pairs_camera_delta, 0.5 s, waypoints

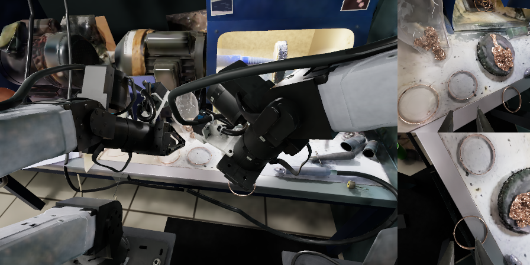R 72 78 427, -14 45 88, 60 -67 44, 21. L -51 24 477, 62 15 77, 78 0 -63, 24. Camera 430, -9 -71 -70

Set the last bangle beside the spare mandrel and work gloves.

R: position x=+12 y=+35 z=+5 rotation rx=-4.0 ry=-6.8 rz=-12.2 grip=+1 | L: position x=+0 y=+0 z=+0 grip=+1
